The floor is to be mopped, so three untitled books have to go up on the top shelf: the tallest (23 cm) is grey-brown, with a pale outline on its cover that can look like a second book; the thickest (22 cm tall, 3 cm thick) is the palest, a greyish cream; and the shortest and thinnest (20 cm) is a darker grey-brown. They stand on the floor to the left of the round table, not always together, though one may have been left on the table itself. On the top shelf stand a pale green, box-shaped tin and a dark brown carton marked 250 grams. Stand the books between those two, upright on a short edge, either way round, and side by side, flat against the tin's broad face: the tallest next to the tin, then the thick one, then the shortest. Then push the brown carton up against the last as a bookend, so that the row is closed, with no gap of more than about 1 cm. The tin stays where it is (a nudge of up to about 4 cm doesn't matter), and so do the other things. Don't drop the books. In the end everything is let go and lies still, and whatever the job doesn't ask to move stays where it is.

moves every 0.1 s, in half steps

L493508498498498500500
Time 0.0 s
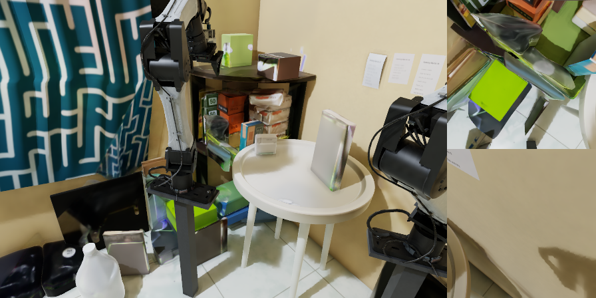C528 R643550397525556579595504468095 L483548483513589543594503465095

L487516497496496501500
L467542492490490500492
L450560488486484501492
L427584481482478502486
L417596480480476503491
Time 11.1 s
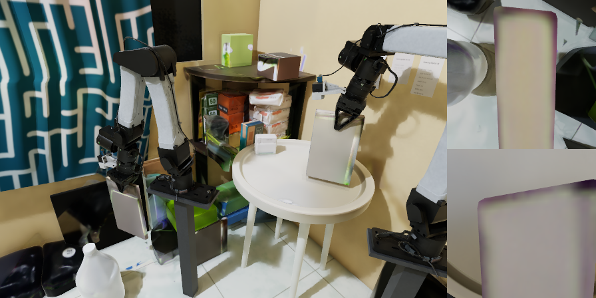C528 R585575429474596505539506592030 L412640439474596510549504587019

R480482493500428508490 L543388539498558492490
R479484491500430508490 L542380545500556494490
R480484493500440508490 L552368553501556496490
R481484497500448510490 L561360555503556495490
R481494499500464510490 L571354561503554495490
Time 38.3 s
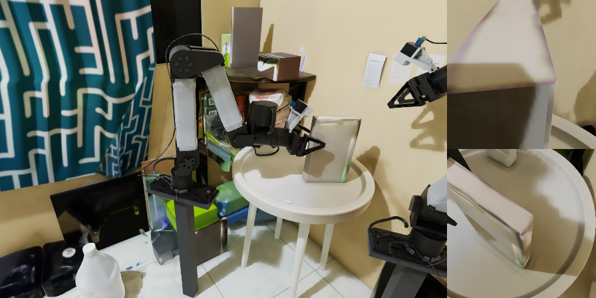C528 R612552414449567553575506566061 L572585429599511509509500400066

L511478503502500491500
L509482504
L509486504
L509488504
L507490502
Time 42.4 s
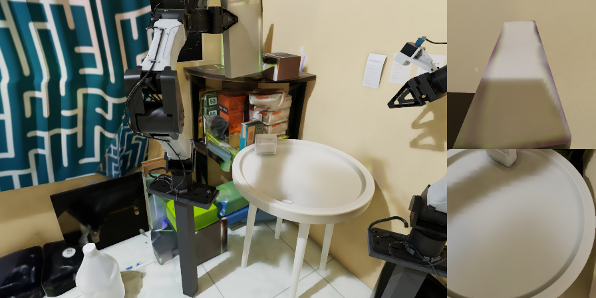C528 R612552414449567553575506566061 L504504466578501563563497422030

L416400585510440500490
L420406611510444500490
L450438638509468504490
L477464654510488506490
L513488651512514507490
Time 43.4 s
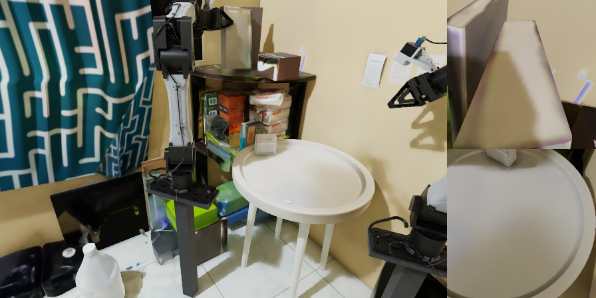C528 R612552414449567553575506566061 L506512526579517559561486422030

L587450542538528503490
L583448537535520501490
L565454523531512500490
L547454513529504499490
L523452502526500498490
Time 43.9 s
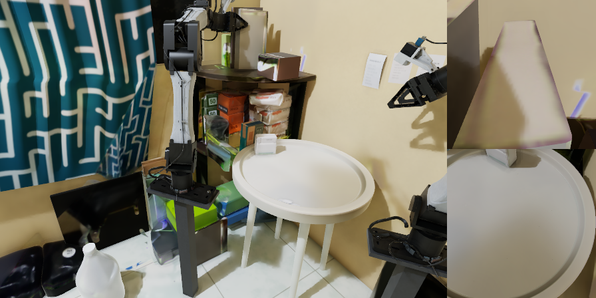C528 R612552414449567553575506566061 L519513534585514550551491415030

L510450500524498498490
L506450499524498498490
L503450497524496498490
L503450495524496498490
L503450495524496498490
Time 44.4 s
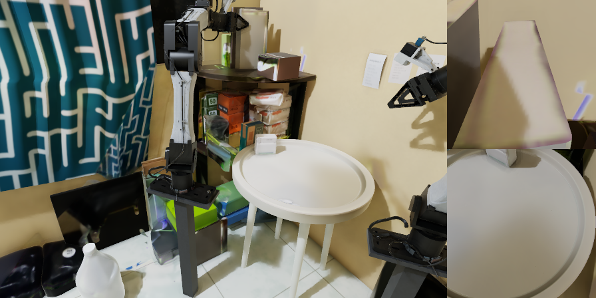C528 R612552414449567553575506566061 L520513535585513551552492415030

L502452493522498499490
L502456491520500499490
L500462490516500498490
L500468490512500499490
L500478490508500500490
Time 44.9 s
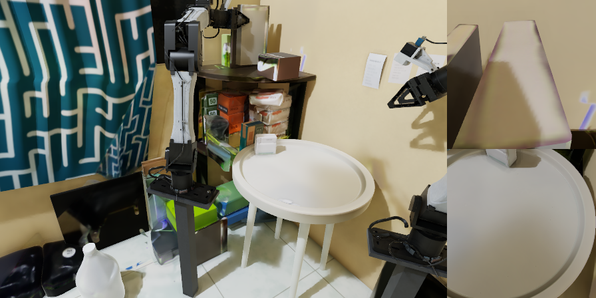C528 R612552414449567553575506566061 L520509536585509552553498415030

L500484490
L500488492
L500490492
L498490492
L498492492
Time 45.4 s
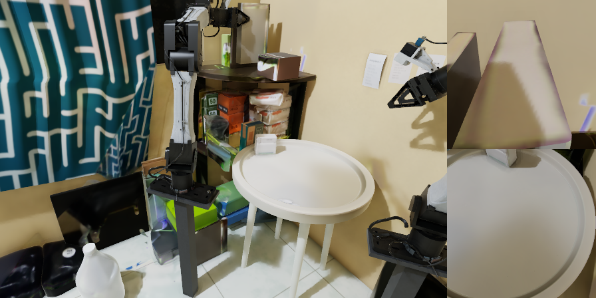C528 R612552414449567553575506566061 L520508535585508552552500415030

L499496494
hold
L500506502
L501508504
L501508504
L499508504
L501508504
L501508504
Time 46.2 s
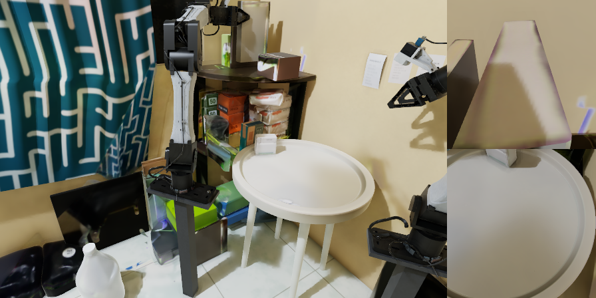C528 R612552414449567553575506566061 L520506534585508552552501415030

L501508504
L499508504
L501508504502500500490
L501520504
L501530504
L500536502
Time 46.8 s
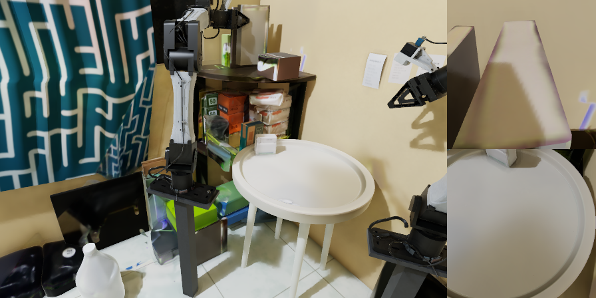C528 R612552414449567553575506566061 L520511535585509552553499415030

L500524498
L498508492508500498490
L499502488508500498490
L500506490
L499512494502500500490
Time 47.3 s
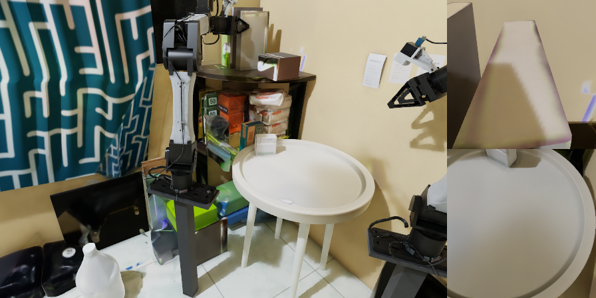C528 R612552414449567553575506566061 L520514535585509552553500415030

L499510496
L499510496
L500510498500500500516
L500510498500500500516
L500510498500500500515
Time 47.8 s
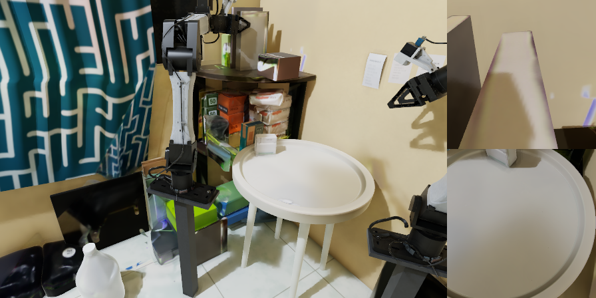C528 R612552414449567553575506566061 L520511534585505553553504415045

L500524500492500500500
L502540508486500501500
L501546512482500502500
L491538506484498502500
L484532500486496501500
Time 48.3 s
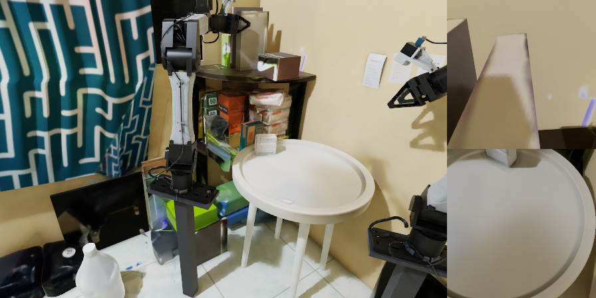C528 R612552414449567553575506566061 L520513533585506553553503415045

L462526487487492499500
L446510472493488498500
L425488457500488498500
L419474450503492497500
L405492443500490500500
